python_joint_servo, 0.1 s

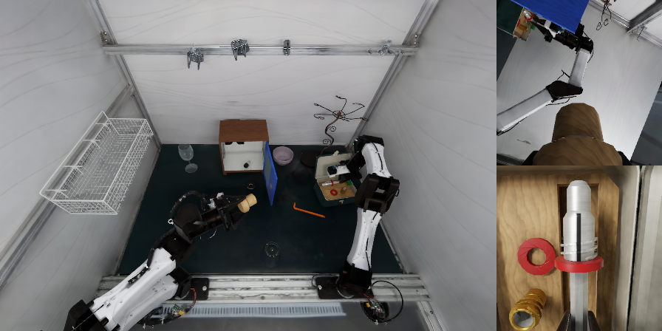R joints -16 143 139 -93 -11 -116, 443 -403 81, -5 20 -98, 99 16 -2, 12. L joints -35 43 25 18 29 -115, 201 72 281, 45 -89 1, 38 20 90, 54. Camera -130 65 883, 64 -1 -77, -1 -100 1
right.servo_j([-0.288, 2.496, 2.423, -1.618, -0.191, -2.030])
right.gripper.move(0.012)
left.servo_j([-0.606, 0.745, 0.438, 0.309, 0.501, -2.009])
left.gripper.move(0.054)

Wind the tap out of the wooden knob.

right.servo_j([-0.286, 2.476, 2.329, -1.528, -0.188, -2.027])
right.gripper.move(0.000)
left.servo_j([-0.581, 0.784, 0.425, 0.405, 0.605, -1.999])
left.gripper.move(0.013)
